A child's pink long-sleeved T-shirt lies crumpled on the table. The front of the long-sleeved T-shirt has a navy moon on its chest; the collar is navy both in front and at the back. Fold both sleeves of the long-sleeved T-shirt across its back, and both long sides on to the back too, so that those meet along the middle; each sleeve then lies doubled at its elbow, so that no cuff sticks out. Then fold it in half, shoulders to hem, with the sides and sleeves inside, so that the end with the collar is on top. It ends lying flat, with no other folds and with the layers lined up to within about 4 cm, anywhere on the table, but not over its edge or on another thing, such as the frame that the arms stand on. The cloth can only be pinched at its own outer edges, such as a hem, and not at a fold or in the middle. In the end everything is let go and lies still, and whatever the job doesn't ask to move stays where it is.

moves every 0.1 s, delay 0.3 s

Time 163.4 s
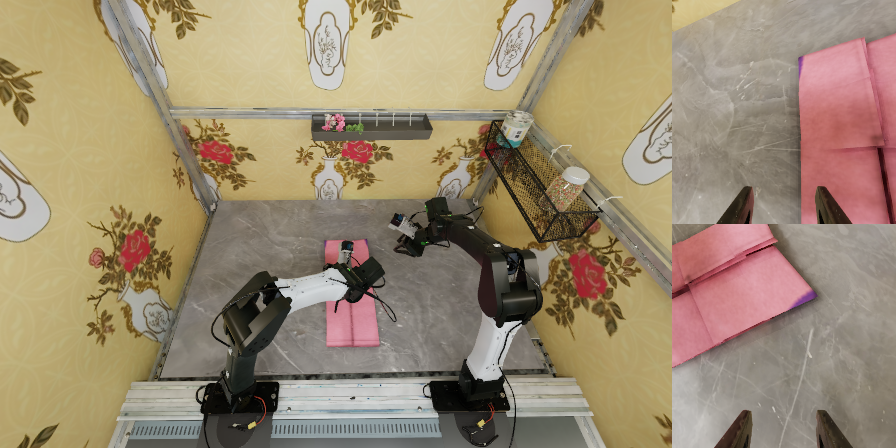C550 R545697388443578526542500591040 L487698364469562572592539507039

R465509512498495503500 L480499506500506487500
R458510515498494503500 L469502504499506487500
R464510511498494503500 L478498506501505488500
R463512509498494503500 L483497507502507488500
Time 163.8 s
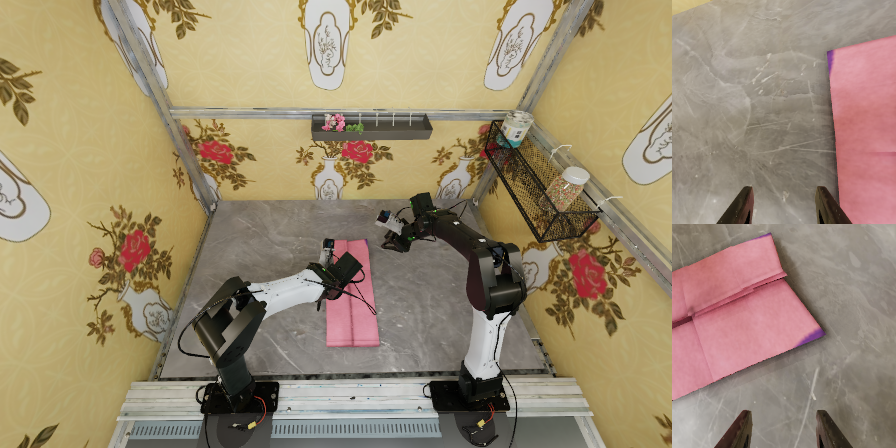C550 R536698392440577524537500593040 L477698364472565571594532507039

R463515509497494504500 L482499507501508488500
R457516513498493504500 L472501506500507487500
R464515508497494504500 L481498507502506489500
R464517505497494504500 L485498507503508488500
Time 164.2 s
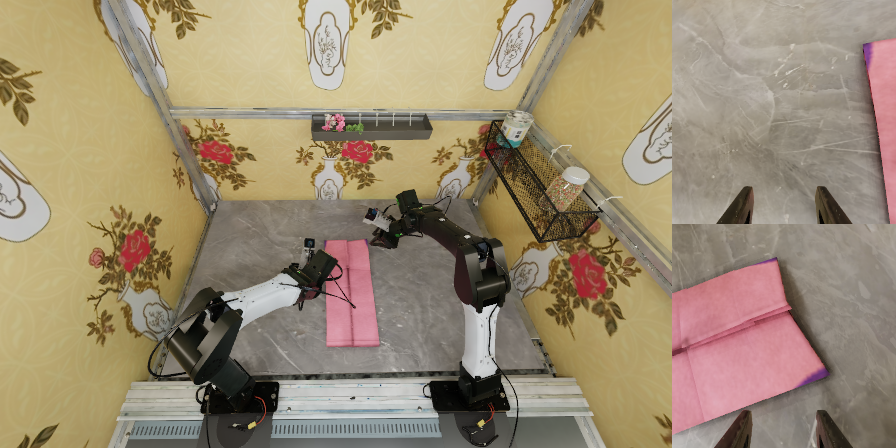C550 R525699397438575522531499595040 L464699364477569569597525508039

R463517507497494504500 L482500507503509488500
R460518511498493504500 L474501506502508488500
R464519507498494504500 L482497508503508489500
R476517499496496503500 L491496508504510490500
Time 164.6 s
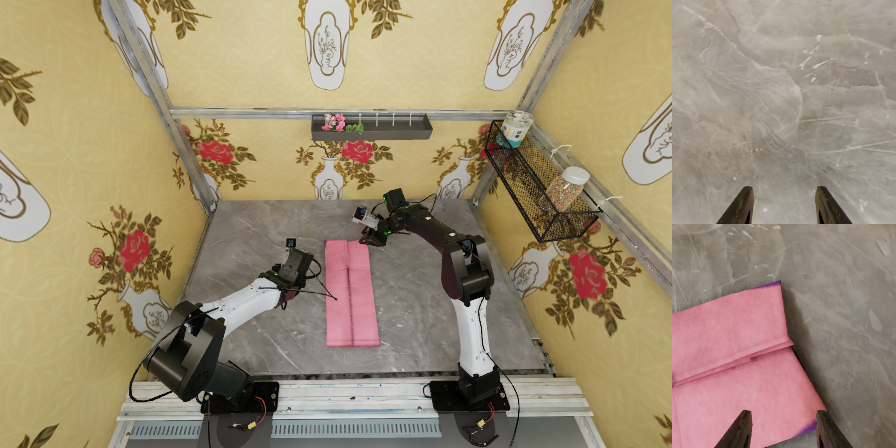C550 R517702400435574519527499596040 L454700364481571567598518509039

R487512496496498502500 L495497508504510491500
R491508499497498502500 L493497507505509491500
R492508499497499502500 L495496507505509492500
R492508499497499502500 L498494507506509493500
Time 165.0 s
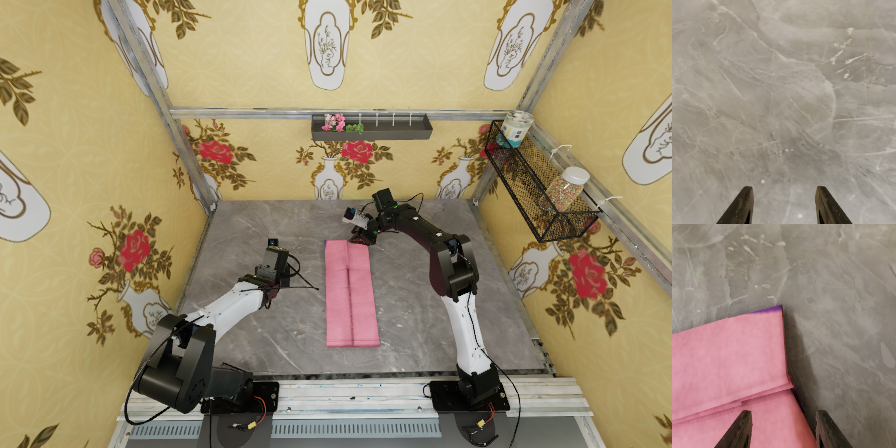C550 R509705402433573516522499598040 L443702364485574566599511510039

R493509499497499501500 L501493508506508494500
R493509499 L502493508506508494500
R495506498 L501493507506507495500
R496503497 L500493507506507495500
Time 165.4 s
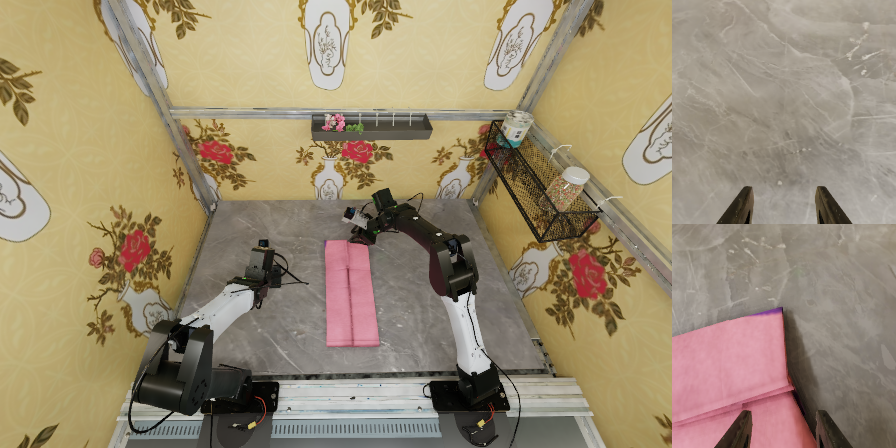C550 R508705402433572515522500598040 L437703364489575565599507509039

R498500498 L500493507506507495500
L502492507507507496500
L505492507507506496500
L507492507507506497500
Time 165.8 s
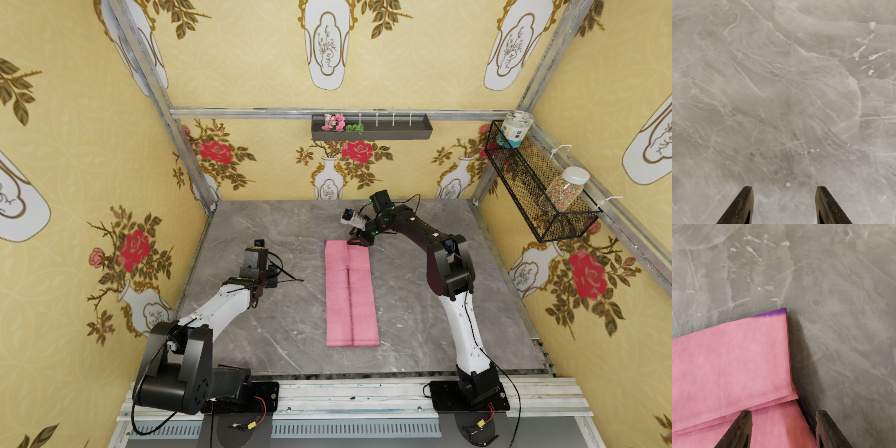C550 R506707402432572514521502598040 L435704364491576564600504508039

L507491507507506497500
L507491507507506497500
L507491507507506497500
L506492507506505497500
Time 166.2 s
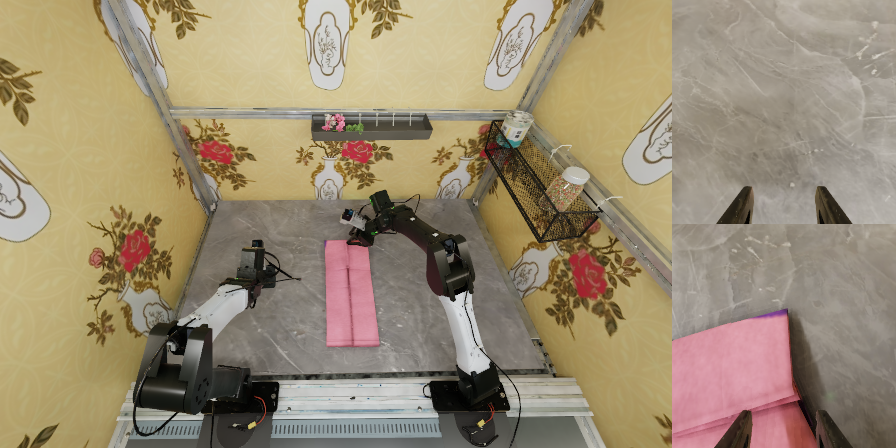C550 R506707402432572514521502598040 L434704364492576564600504508039

L504493507505503498500
L503495505503502499500
L501498502
hold
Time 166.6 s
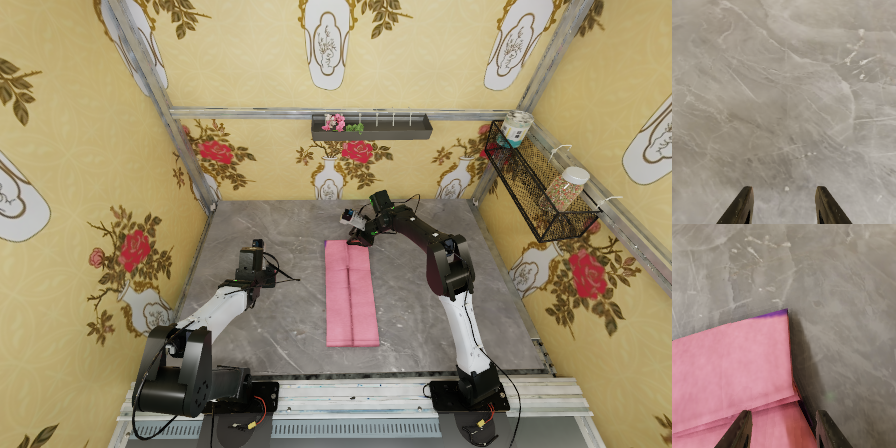C550 R506707402432572514521502598040 L436702365497573568600501503039

hold
hold
hold
R493507503501497503500
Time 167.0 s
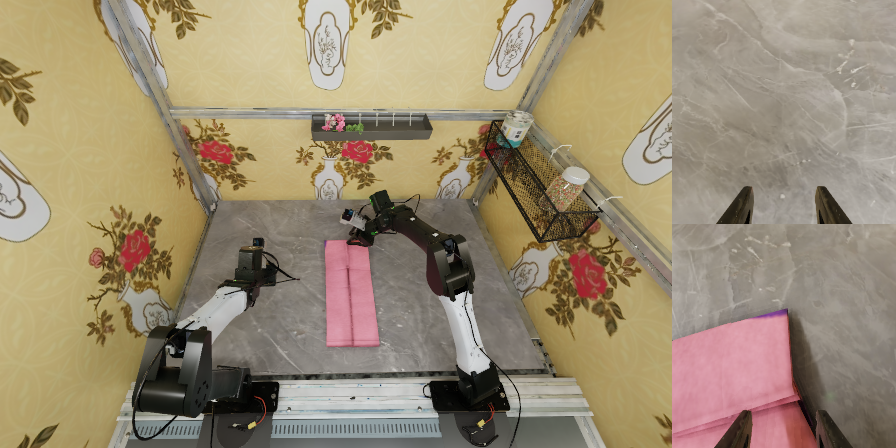C550 R506707402432572514521502598040 L436702366498572569600500502039

R487512506501496505500
R482516508501494506500
R481515507502494506500
R482510505503494506500
R484504504504494506500
R486500505504495506500
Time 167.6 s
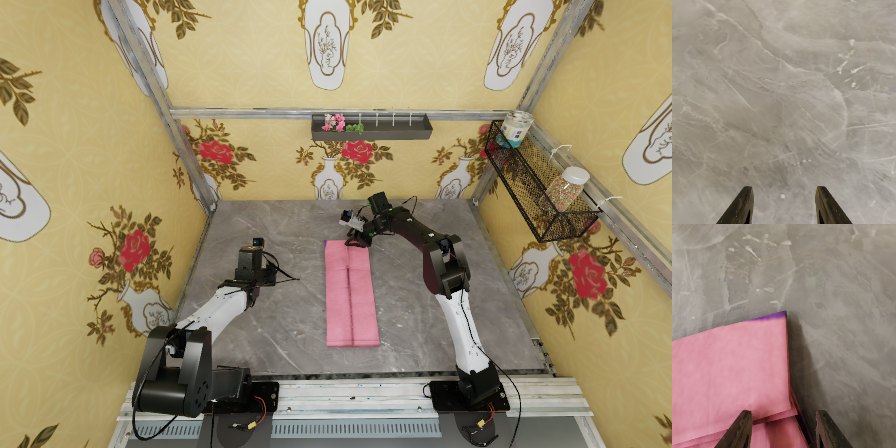C550 R504713403430570511519504598040 L436702366498572569600500502039

R489502504504496504500
R492505502503497503500
R494507501503497502500
R494507501503497502500
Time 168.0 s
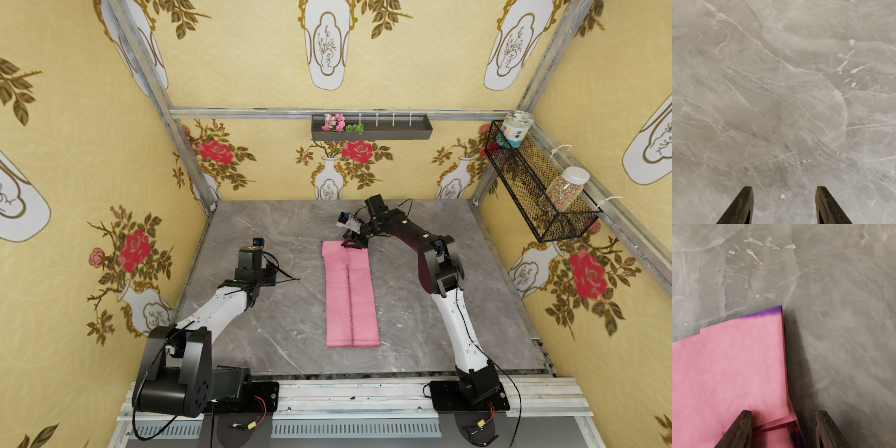C550 R501714404427567509516504599040 L436702366498572569600500502039

R495508500502497502495
R496508499502498501495
R496507499501498501492
R496507498501498501495
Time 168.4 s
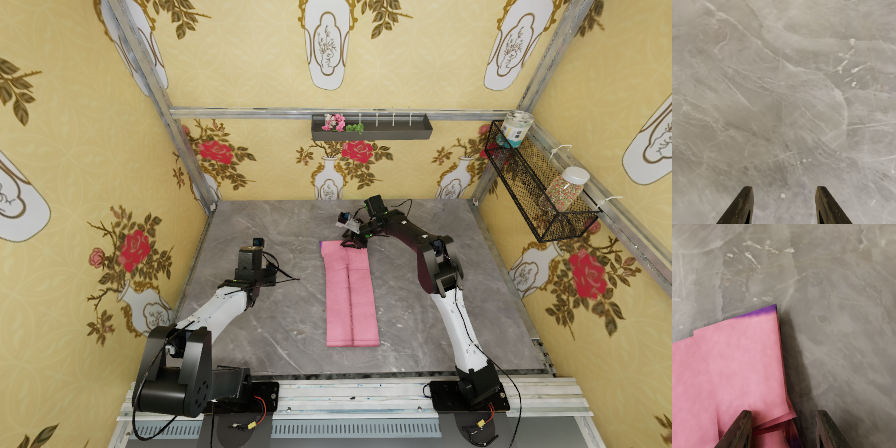C550 R500715405426566510515503599038 L436702366498572569600500502039

R497508498501498501492
R497508498501498500494
R497508497500498500490
R498507497500499500492
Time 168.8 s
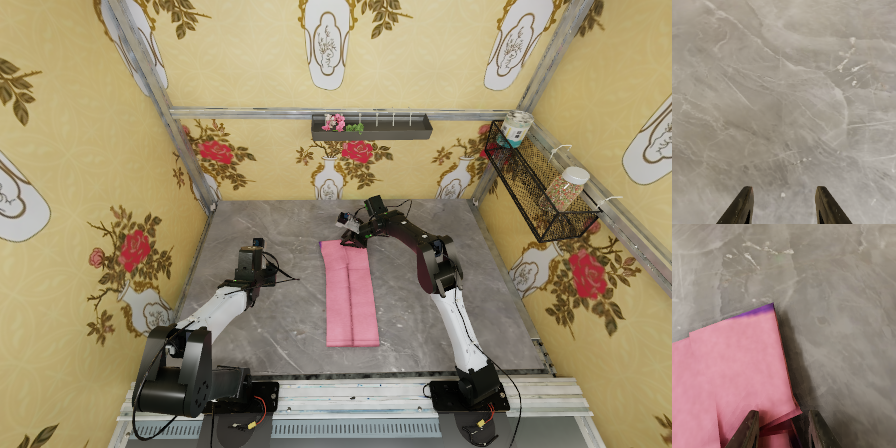C550 R500715405425566510515502599029 L436702366498572569600500502039

R499506497
R500506498
R501505498
R502505498
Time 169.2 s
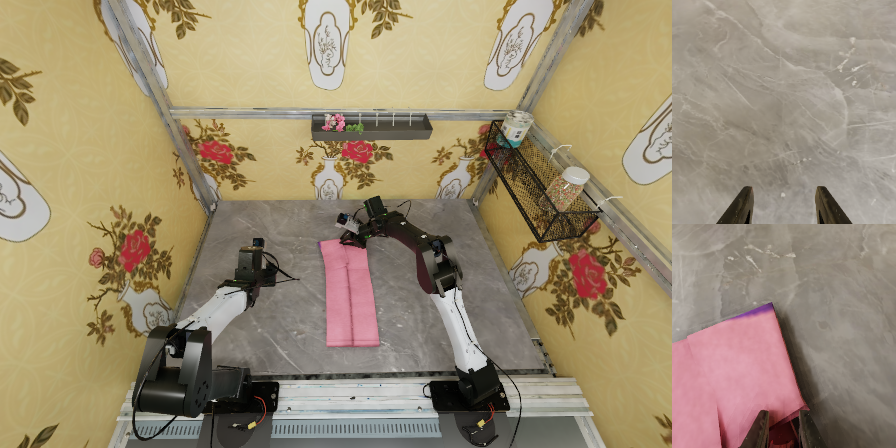C550 R499715405424564510514501599019 L436702366498572569600500502039

R502505498498500498482
R502505498498500498482
R502505498498500498490
R502504499499501498490
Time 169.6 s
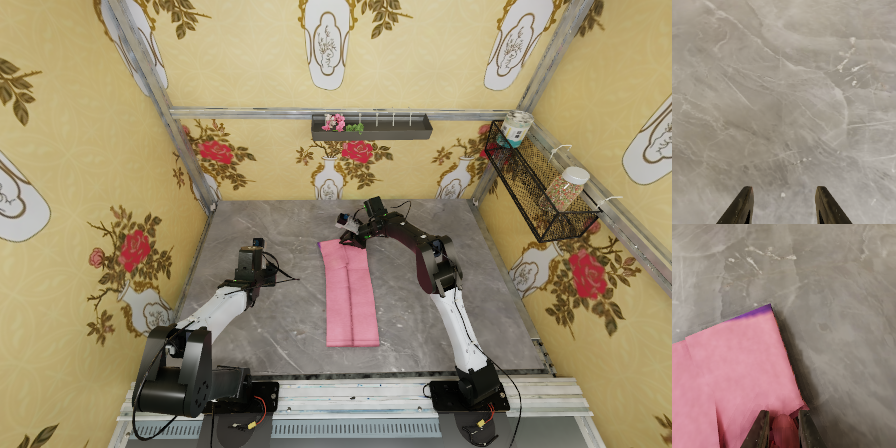C550 R499715405424564510513500599011 L436702366498572569600500502039

R501503500499501498490
R502503500
R502503500
R501503500
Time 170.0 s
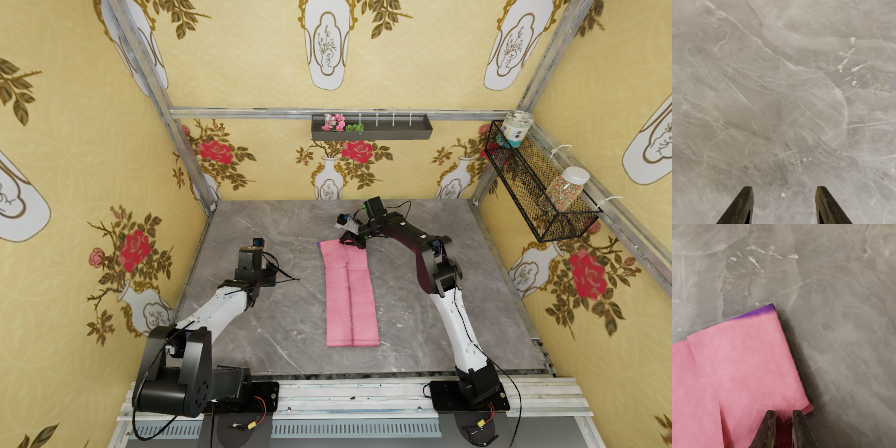C550 R499716405424564509513501599011 L436702366498572569600500502039

R501503500
R501503500
R501502500
R501502500
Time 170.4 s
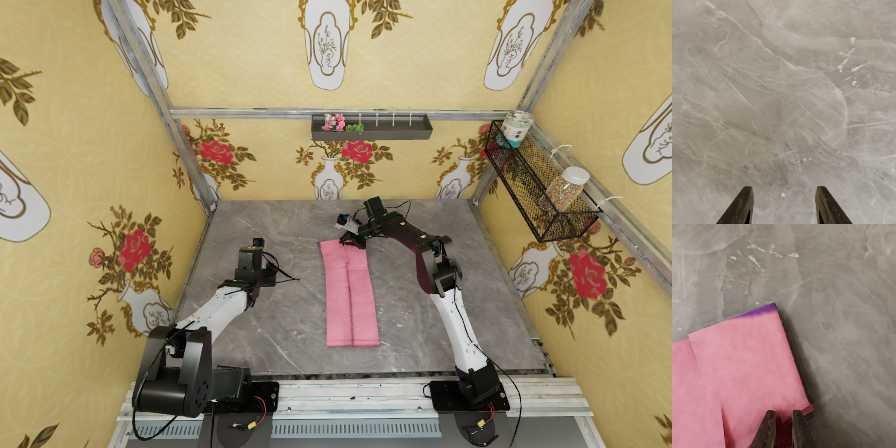C550 R499716405424565509513501599011 L436702366498572569600500502039

R501502500
R501502500
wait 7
R500478501500499505490
R500454503500497510490
R500433497501495512490
R498412492503492516490
R496419493505492516490
R497424499507494515490
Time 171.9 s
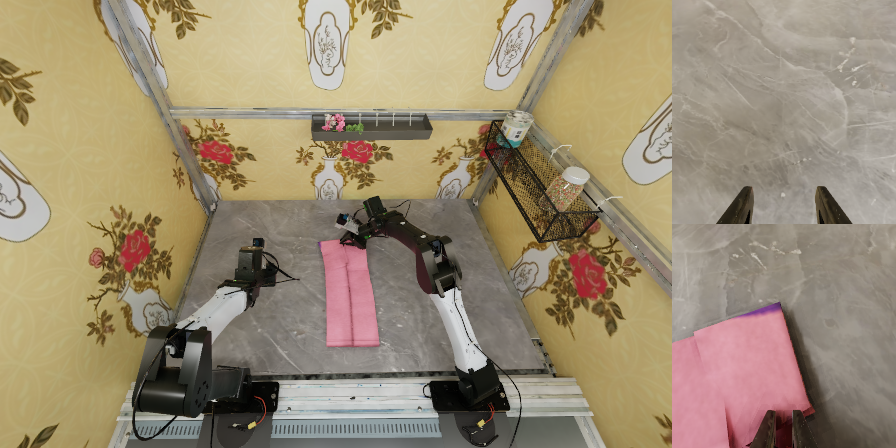C550 R499715404425566507513504599011 L436702366498572569600500502039

R497410490512494515490
R497413493514495514490
R497418495514495514490
R495428502514495514490
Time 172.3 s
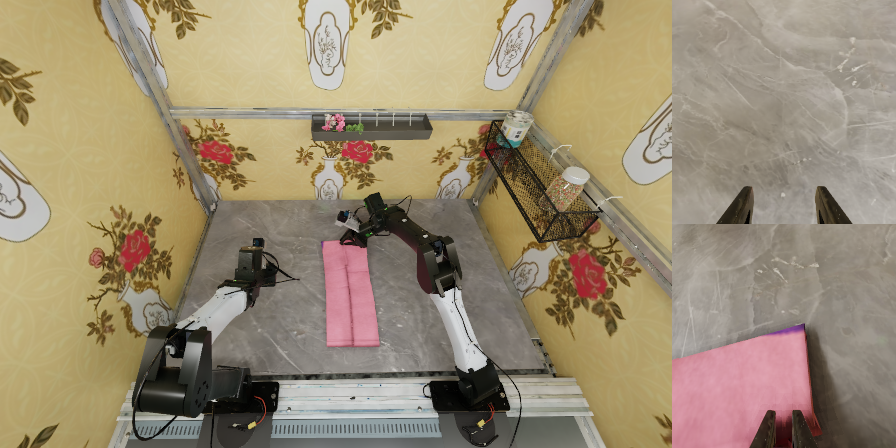C550 R499710400423564500510512599011 L436702366498572569600500502039

R496423490514494513490
R496429490513494512490
R496429493513495512490
R496417482516494513490
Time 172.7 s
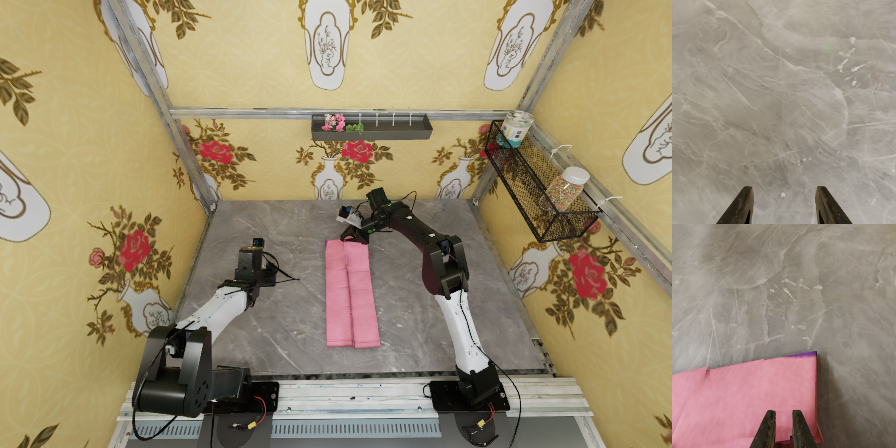C550 R500702398422563501509510599011 L436702366498572569600500502039

R496426483515495513490
R495416468517493513490
R492420481518494514490
R492430488516495513490
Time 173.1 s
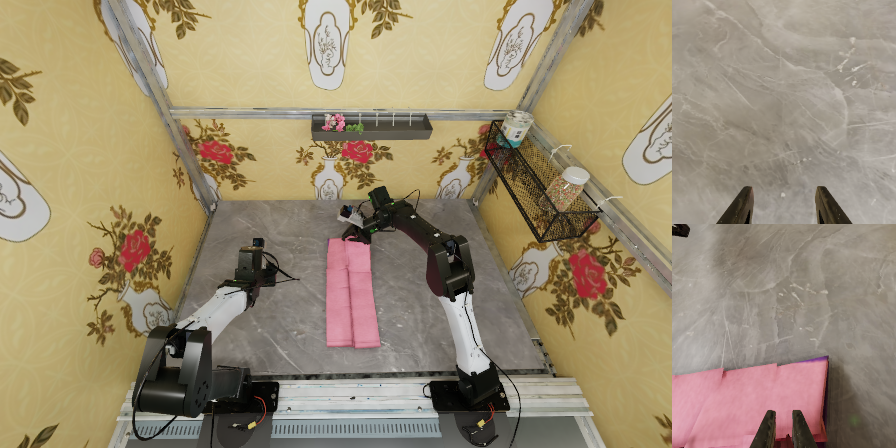C550 R502696392422563500508510599011 L436702366498572569600500502039

R493434486518495513490
R495438475518495512490
R496432463520495512490
R493429476521496512490
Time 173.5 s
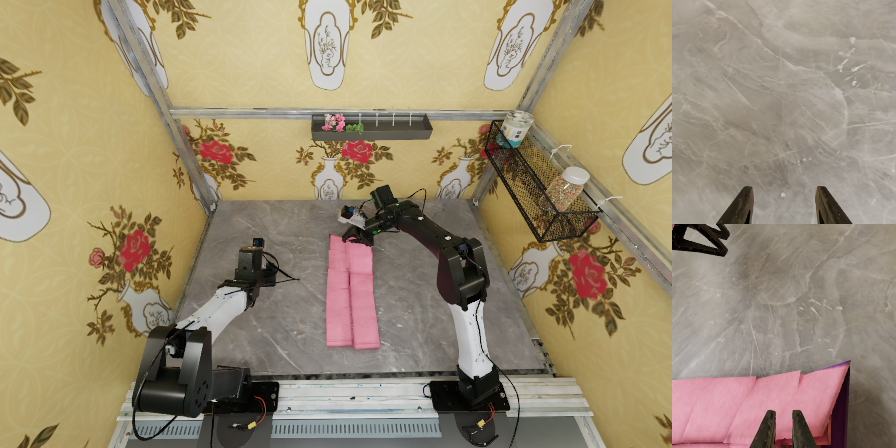C550 R501688386421561502505504600011 L436702366498572569600500502039

R493432491520497513490
R495440489519498512490
R498449475518498510490
R498446462519498510490
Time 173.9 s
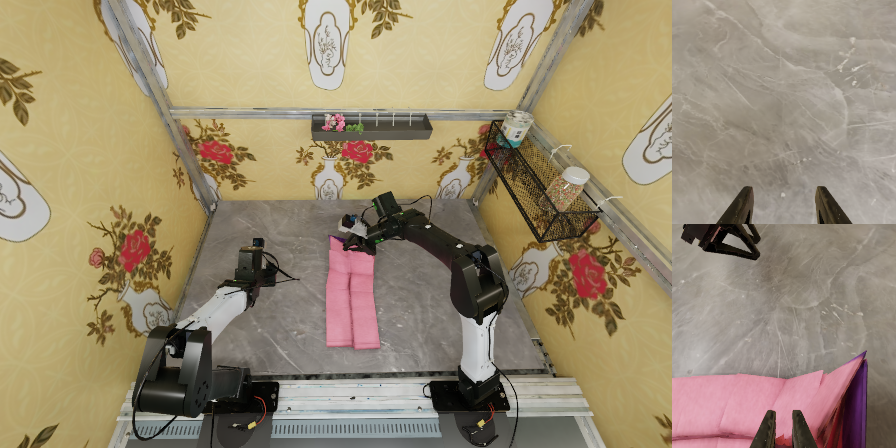C550 R500682376420560503502498600011 L436702366498572569600500502039

R494439473519497512490
R494439475521498513490
R496446474520498513490
R498454463519498511490
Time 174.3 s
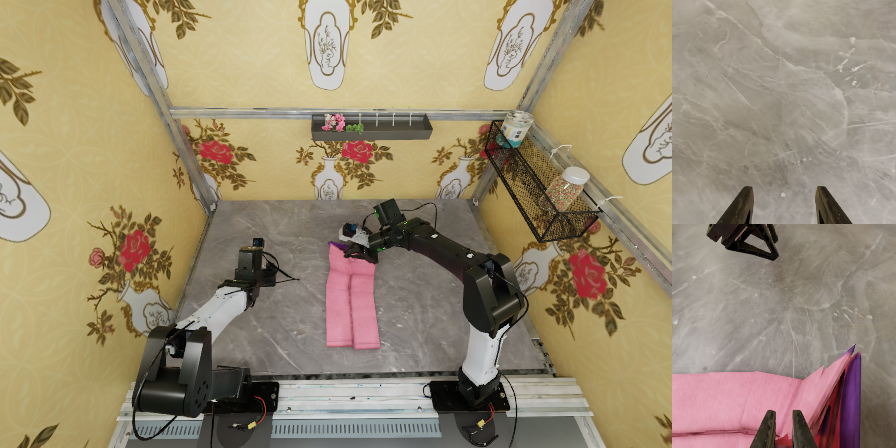C550 R501681364421561504500494600011 L436702366498572569600500502039

R495451473518498512490
R495452475520498513490
R496458474521498513490
R497465464521498512490
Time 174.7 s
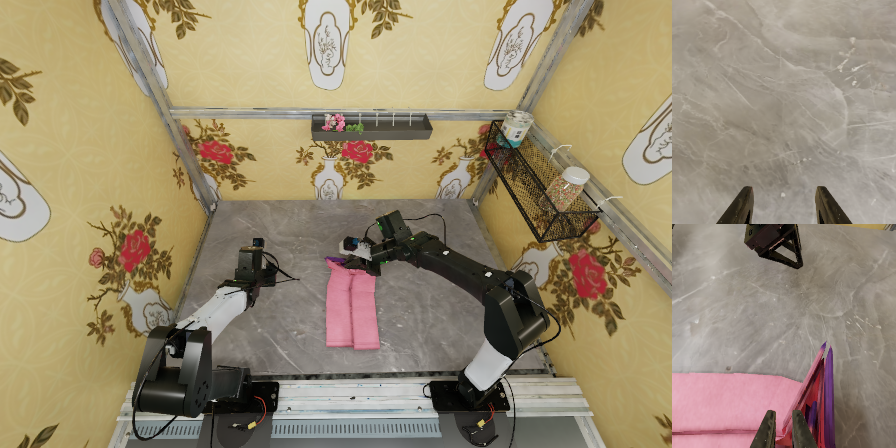C550 R502679353421561507498486599011 L436702366498572569600500502039

R495460474519498513490
R494461478520498514490
R494465479521498514490
R495474470522498513490
